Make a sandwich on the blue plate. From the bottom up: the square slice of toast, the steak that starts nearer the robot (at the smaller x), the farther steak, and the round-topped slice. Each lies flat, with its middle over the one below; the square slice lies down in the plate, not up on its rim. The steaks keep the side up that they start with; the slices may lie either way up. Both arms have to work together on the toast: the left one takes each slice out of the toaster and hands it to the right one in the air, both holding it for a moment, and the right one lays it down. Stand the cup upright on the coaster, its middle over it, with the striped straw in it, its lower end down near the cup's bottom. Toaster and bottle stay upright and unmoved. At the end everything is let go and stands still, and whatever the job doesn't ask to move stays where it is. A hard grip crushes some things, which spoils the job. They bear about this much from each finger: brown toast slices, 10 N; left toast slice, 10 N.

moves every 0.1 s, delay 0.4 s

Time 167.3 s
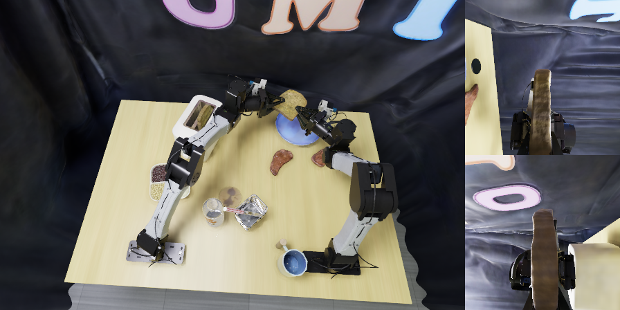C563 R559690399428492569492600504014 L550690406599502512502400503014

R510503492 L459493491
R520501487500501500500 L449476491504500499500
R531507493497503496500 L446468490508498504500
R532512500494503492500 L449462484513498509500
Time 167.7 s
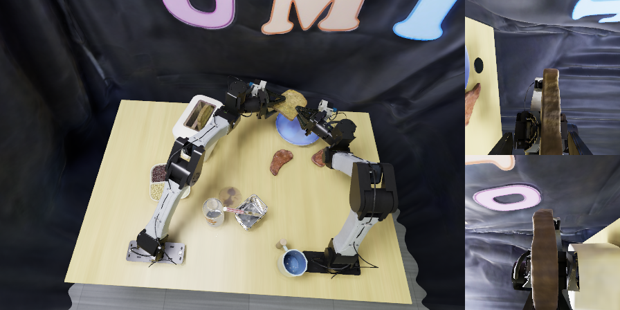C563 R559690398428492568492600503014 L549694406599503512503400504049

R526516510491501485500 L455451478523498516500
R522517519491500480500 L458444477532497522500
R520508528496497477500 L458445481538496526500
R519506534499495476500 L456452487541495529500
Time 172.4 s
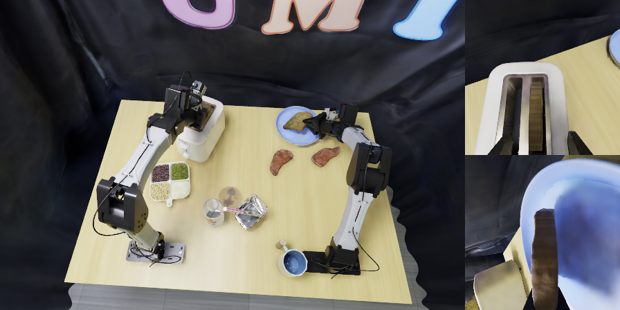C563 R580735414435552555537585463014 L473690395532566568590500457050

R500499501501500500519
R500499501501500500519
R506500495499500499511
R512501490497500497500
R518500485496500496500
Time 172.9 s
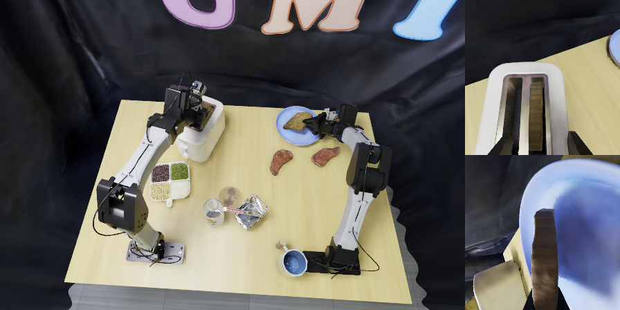C563 R580735415435552555537585464018 L473690395532566568590500457050

R520494485498500495500
R520479485500500494500
R520466484501499494500
R518457484503501490500
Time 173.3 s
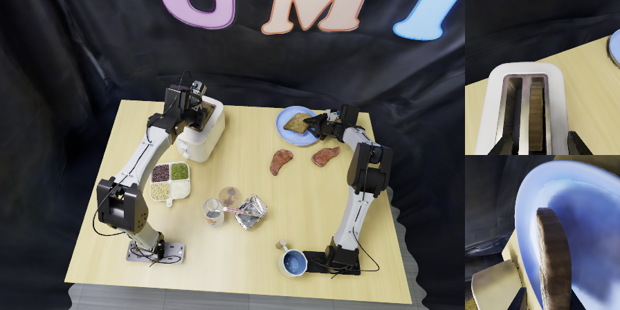C563 R582737413435554554537584461033 L473690395532566568590500457050

R518455486505503485500
R517463482502507474500
R518475475497510465500
R521485471494514457500
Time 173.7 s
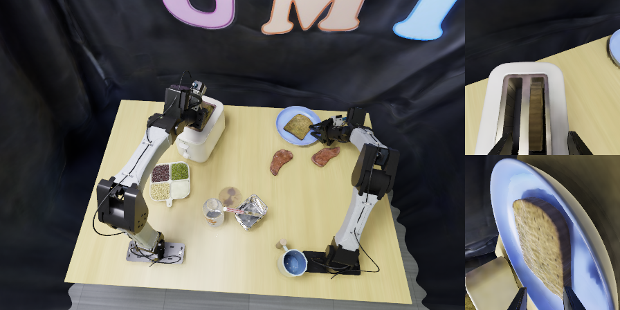C563 R588738406436560549539579454033 L473690395532566568590500457050

R520489469493515453500
R523492467492516451500
R528493466492518450500
R531495467493519451500
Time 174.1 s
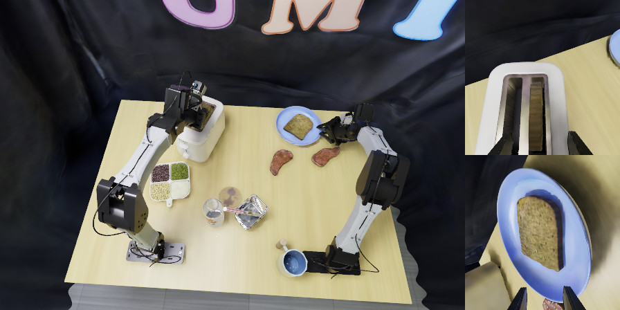C563 R593729399454573550553568449033 L473690395532566568590500457050

R532495467494519453500
R530499472497517463500
R527501477499514471500
R521507486502511481500
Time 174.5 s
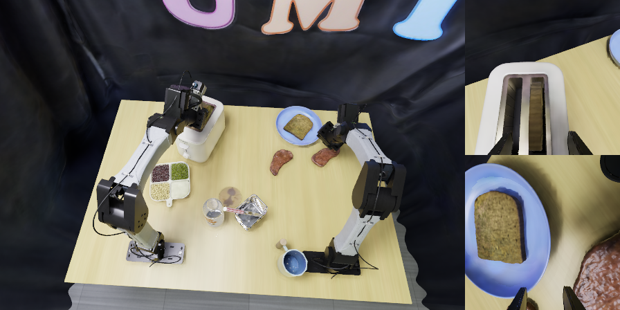C563 R595730389495590542571533438033 L473690395532566568590500457050

R515512494504508488500
R509508495503506492500
R505504494501504494500
R504500495501504495500
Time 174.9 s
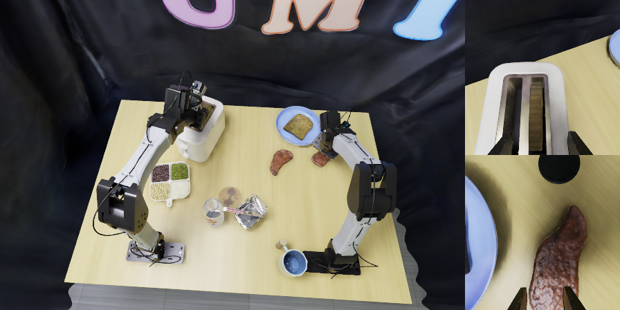C563 R600735380529590533571503430033 L473690395532566568590500457050

R502499496501503496500
R502499496501503496500
R502498497501503496500
R502498498501502497500
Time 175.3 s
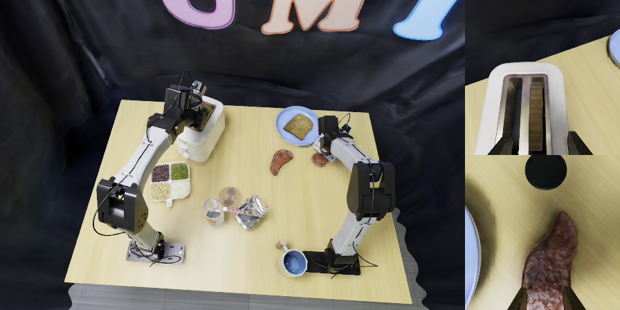C563 R602738380535587534569501427033 L473690395532566568590500457050

R502497499
R501498499
R500497500
R500497500
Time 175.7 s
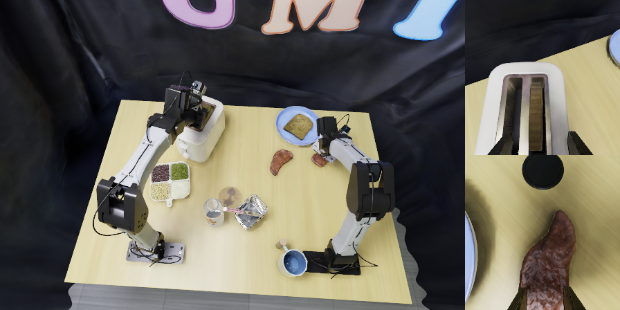C563 R602738379537587533568499427033 L473690395532566568590500457050

R499498500
R499498500
R499497501
R500497501
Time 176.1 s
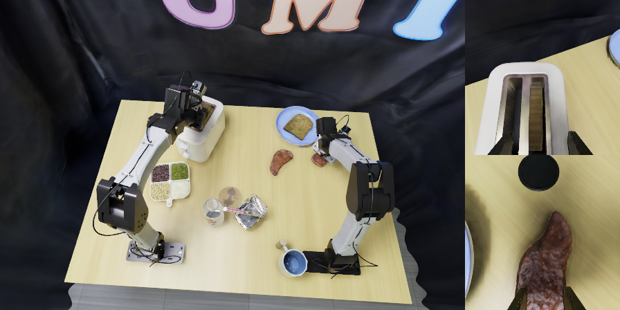C563 R603738379539586533567498426033 L473690395532566568590500457050

R500497501
R499499501500499500540
R498502501500498500540
R497504500500497500528
R497507499500496500510
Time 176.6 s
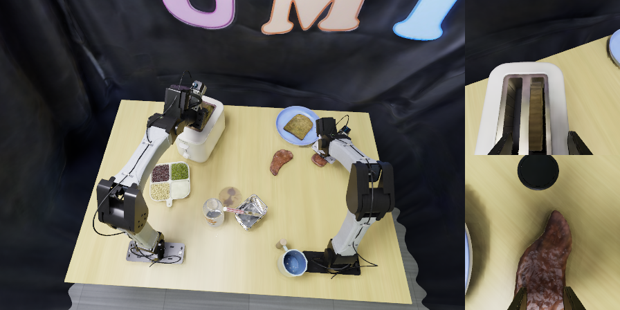C563 R603739379539586533567498426033 L473690395532566568590500457050

R497509498499496500505
R496508499499495501500
R496511499499495501500
R496515499498495501500
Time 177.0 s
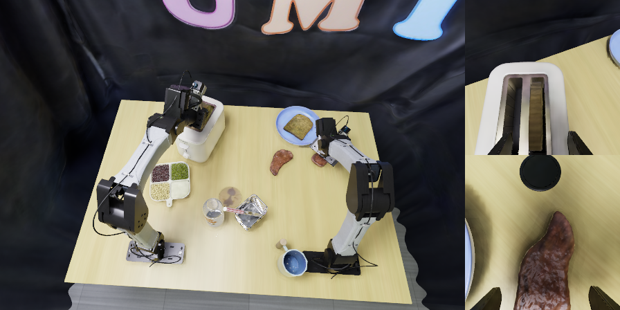C563 R603739379539585534567499426079 L473690395532566568590500457050

R497519498497496501500
R497522498497497501500
R498521497496497500500
R498520495495497500500
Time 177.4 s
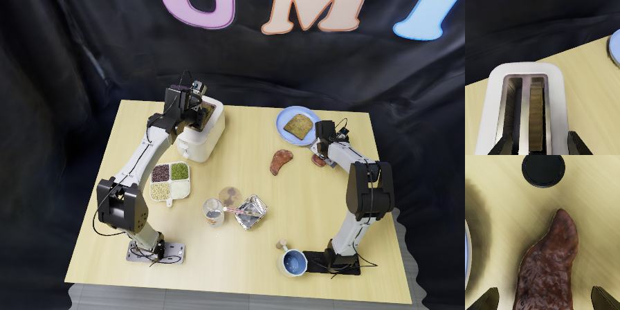C563 R602742379538585537569500428081 L473690395532566568590500457050

R498517495495498500500
R498515496495498501500
R498514497495498501500
R498514497496498501500
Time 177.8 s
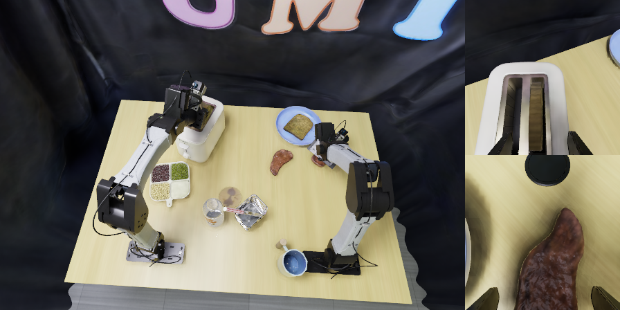C563 R602743380538584538570501428081 L473690395532566568590500457050

R498511498497498500500
R499505499
R499503499
hold
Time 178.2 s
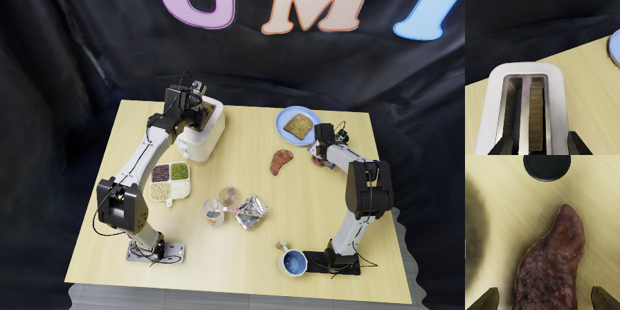C563 R602745379538585537570500429081 L473689395532566568590500457050

hold
hold
hold
hold
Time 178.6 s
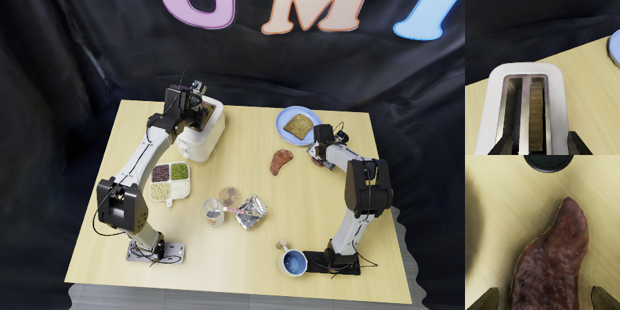C563 R602747379537586536571499430081 L473689395532566568590500457050

hold
R501502500500500500494
R500504500500500500494
R501504500499500500488
R501502499499500500488
R500500500500500500488
R501499500500501500488
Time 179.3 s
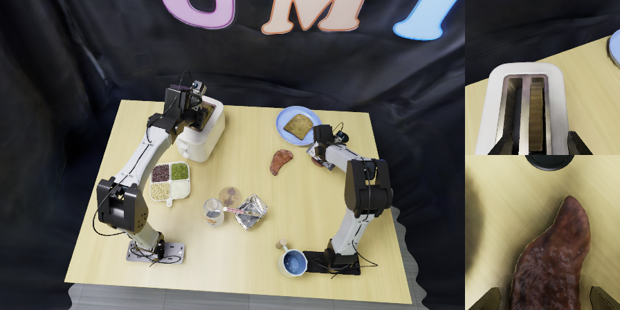C563 R601747379537586536571499430078 L473689395532566568590500457050

R501500500500501500488
R501499500500501500488
R501499500500500500488
R501499500500500500494
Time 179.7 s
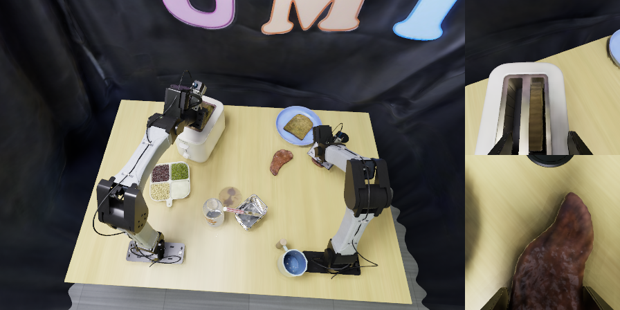C563 R601748379537586536572499430063 L473689395532566568590500457050

R501483500500500500494
R501466500500500500494
R497452507501500500504
R493441520506500501500
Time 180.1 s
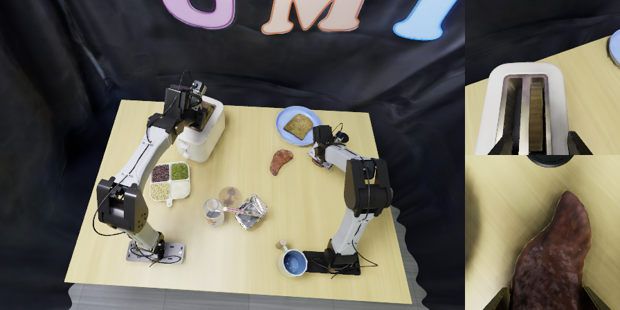C563 R601748379537586536572499430062 L473689395532566568590500457050

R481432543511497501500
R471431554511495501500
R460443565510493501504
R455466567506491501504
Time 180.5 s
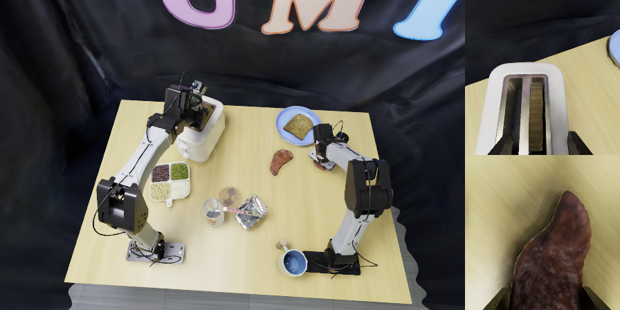C563 R601745375537589527572491431062 L473689395532566568590500457050

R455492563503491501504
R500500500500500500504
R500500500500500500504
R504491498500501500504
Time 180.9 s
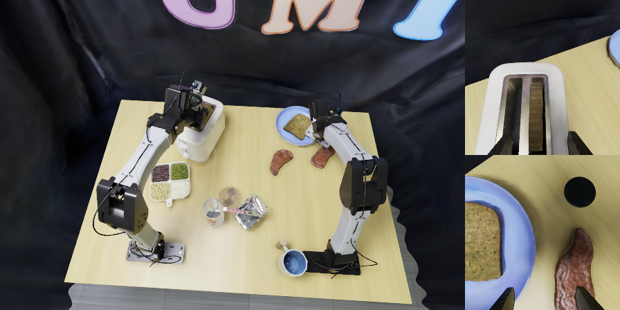C563 R592726392534587537576497436053 L473689395532566568590500457050

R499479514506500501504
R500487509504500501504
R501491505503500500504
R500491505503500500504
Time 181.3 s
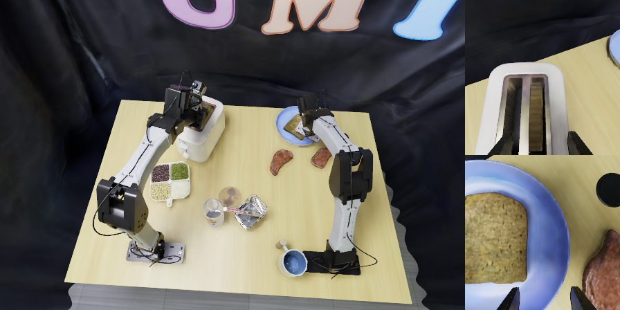C563 R586730398533588534579494439044 L473689395532566568590500457050

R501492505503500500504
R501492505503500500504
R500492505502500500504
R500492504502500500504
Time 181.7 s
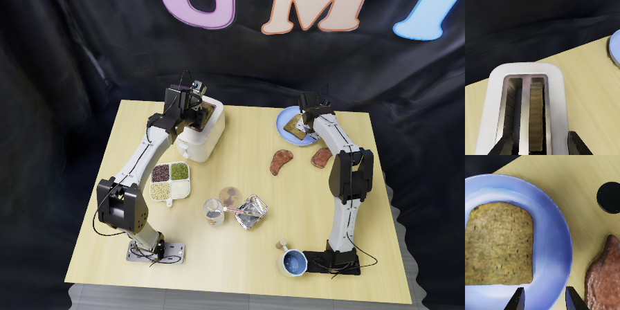C563 R586728399533587536579495439036 L473689395532566568590500457050

R500495503501500500504
R501500499500500500504
R501500499500500500504
R501500499500500500504
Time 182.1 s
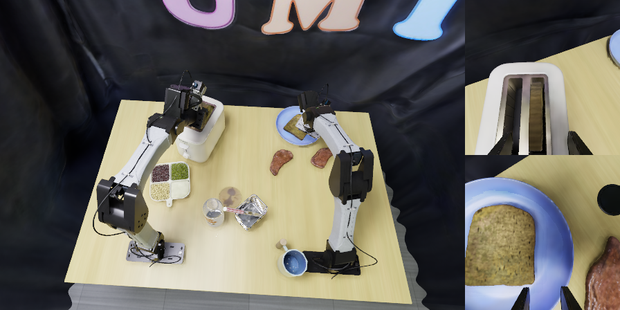C563 R585727400532587537579497439027 L473689395532566568590500457050

R501500499500500500504
R501500499500501500504
R501500499500501500504
R501500499500501500504
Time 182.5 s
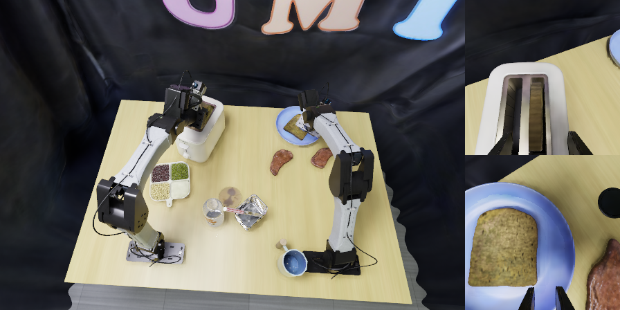C563 R585726401532587538579497439019 L473689395532566568590500457050

R501500499500500500504
R501500499500500500504
R501501499500500500504
R501500499500501500504
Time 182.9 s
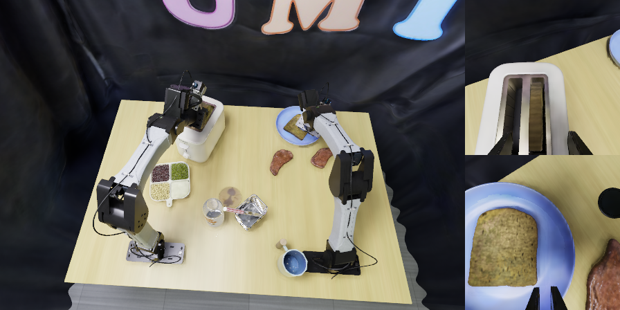C563 R585726401532587538579497439010 L473689395532566568590500457050

R500500499500501500504
R500501499499500500504
hold
hold
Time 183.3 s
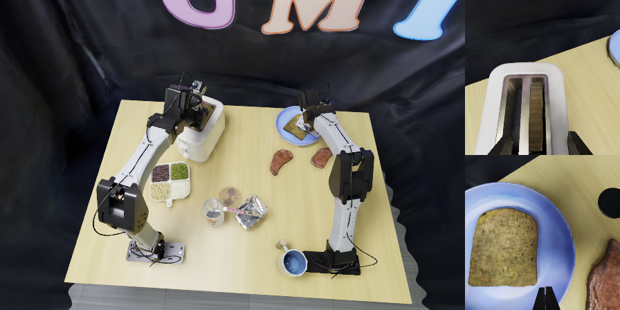C563 R585726401532587538579497439001 L473689395532566568590500457050

R508499488501499500540
R515497478502499500540
R528494460503497501540
R536486451505496501540
R532494454504495501534
R523505464503494501514
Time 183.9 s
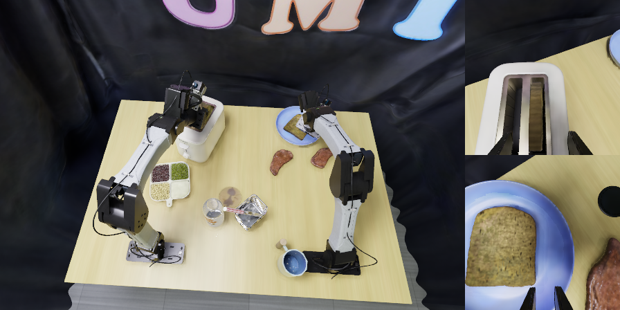C563 R586728399532587538579497439028 L473689395532566568590500457050

R509524480500494501500
R501536488497495501500
R496526496498496501500
R496517497497497501500
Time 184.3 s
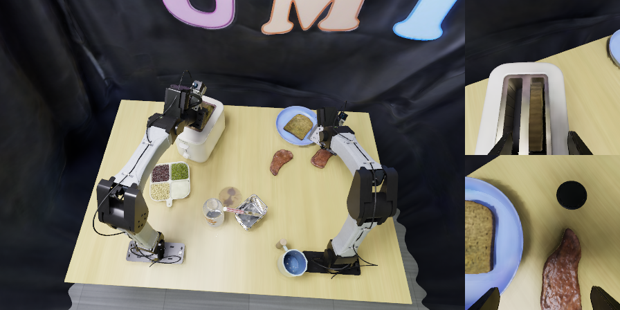C563 R598725384533584544579501439081 L473689395532566568590500457050

R497513498497497501500
R497512499497498501500
R497512498497498501500
R497511498497498501500
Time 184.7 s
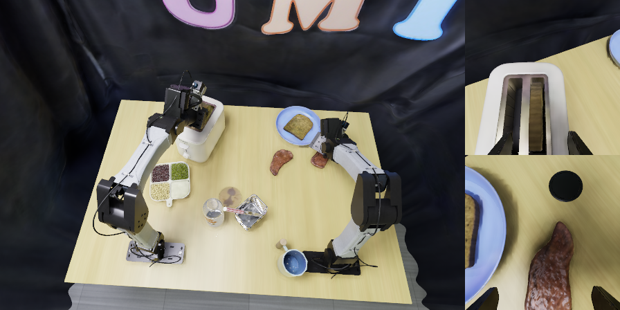C563 R600731380531583546581502441082 L473689395532566568590500457050

R498509499498498501500
R498506499
R499503499
hold
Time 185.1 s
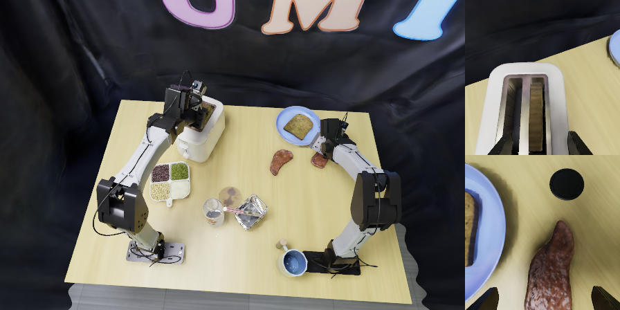C563 R600732380531584545581502442082 L473689395532566568590500457050

hold
hold
R502512498498499499500
R503525496497498499500
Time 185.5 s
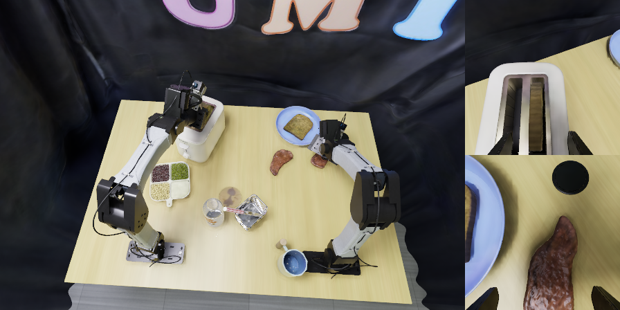C563 R599734380529585545582502443082 L473689395532566568590500457050

R503532494495498499500
R502532493495498499500
R501525497
R501521498
R501513499
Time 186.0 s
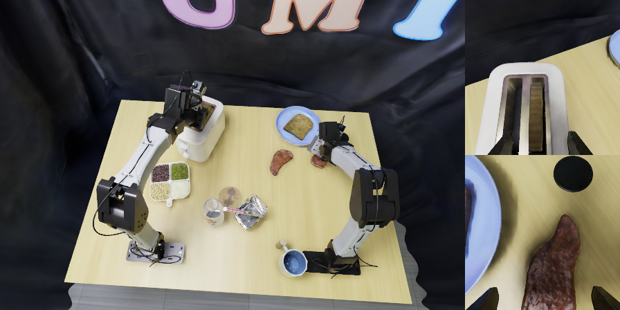C563 R599739379529585544583501444082 L473689395532566568590500457050

R501506499
hold
hold
hold
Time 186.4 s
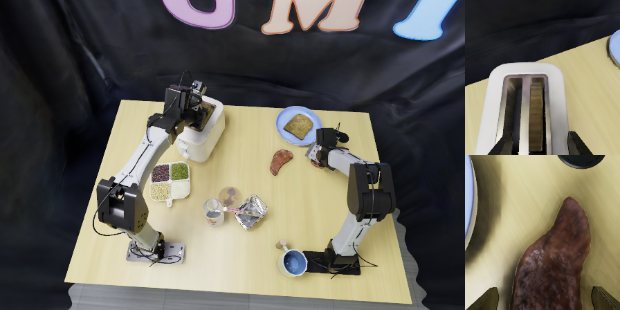C563 R599748378529586542584499445082 L473689395532566568590500457050

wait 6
R500501499500500500494
R500501499500500500494
R500501499500500500488
R500501498499500500488
R501501498499500500488
R501501498499500500488
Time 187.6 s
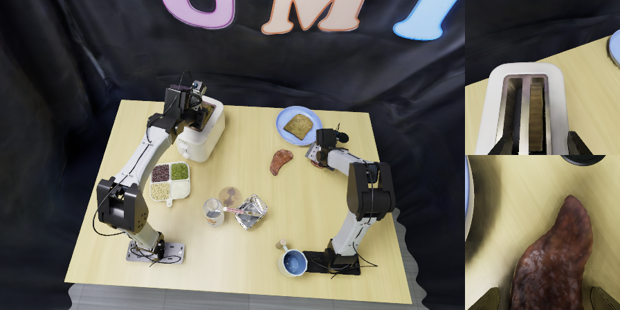C563 R599748378529586542584499445078 L473689395532566568590500457050

R501501498499500500488
R501500498499500500488
R500500498499500500488
R500500498500500500494
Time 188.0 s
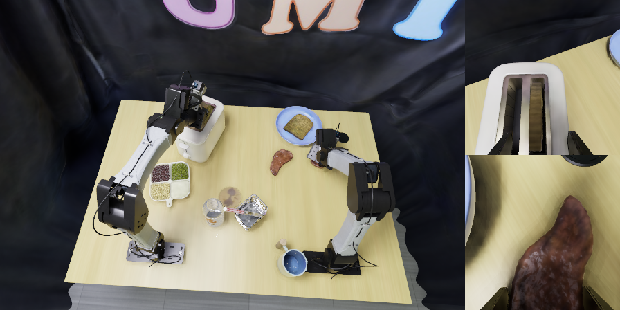C563 R599748379528586543584500445064 L473689395532566568590500457050

R500486499500500500494
R500473498499500500494
R498457506501501500504
R494442521506501500500
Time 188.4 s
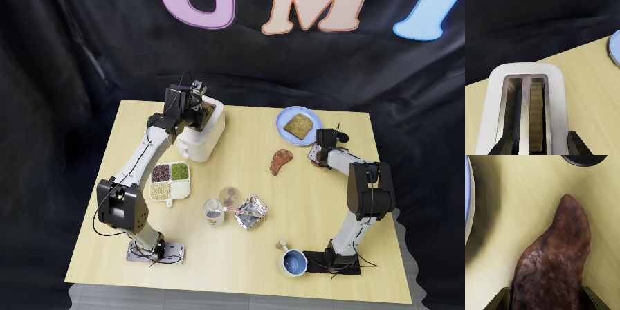C563 R599748379528586543584499445061 L473689395532566568590500457050

R483429546511503501500
R473420565514504501500
R462431577515504500500
R456453575512504500500
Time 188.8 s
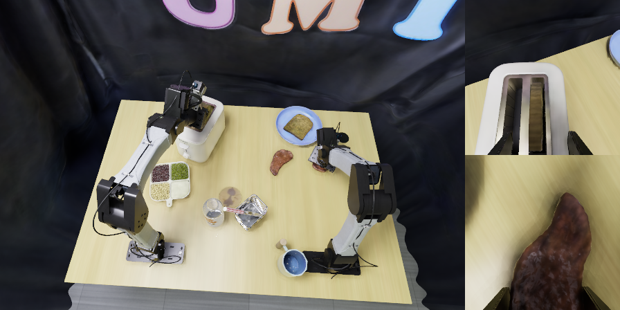C563 R600747373529590532584492446061 L473689395532566568590500457050

R455478571509502500500
R455488571509501501500
R462497560510500501500
R468502550510500501500
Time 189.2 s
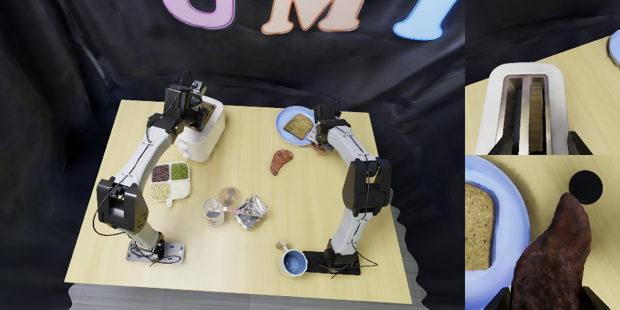C563 R593729390529589535583494445061 L473689395532566568590500457050

R479509531508501501500
R487513521509502501500
R491511514509502501500
R493511507506502500500
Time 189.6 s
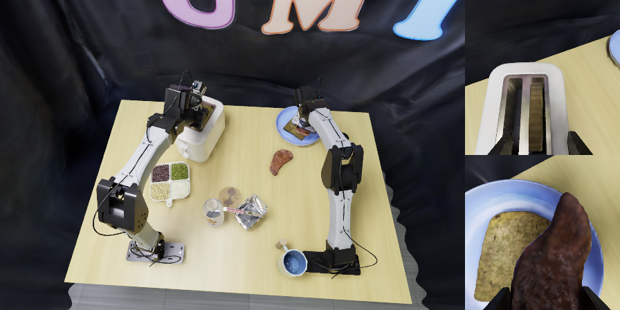C563 R581734411529589535584494446061 L473689395532566568590500457050

R493504504504502500500
R493497505504501500500
R493496505504501500500
R493496505504501500500
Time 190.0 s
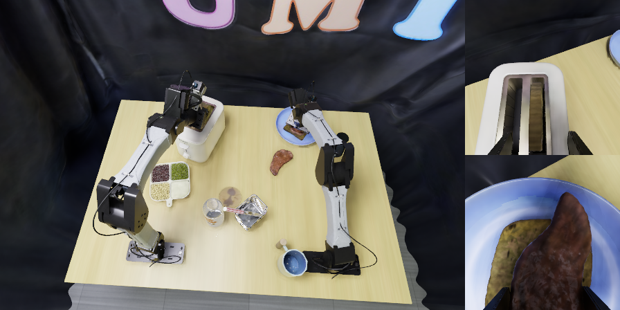C563 R579743415528588538584496446061 L473689395532566568590500457050

R493495505504501500500
R493495505504501500500
R493496504503501500500
R494497502
R497497502
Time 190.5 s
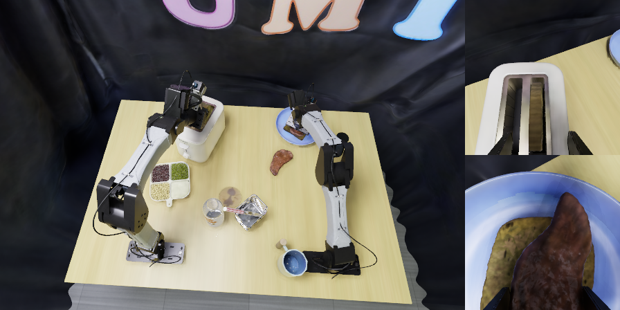C563 R579743415529588539584497446061 L473689395532566568590500457050

R498497502
R499497502
R499497502
R499497502
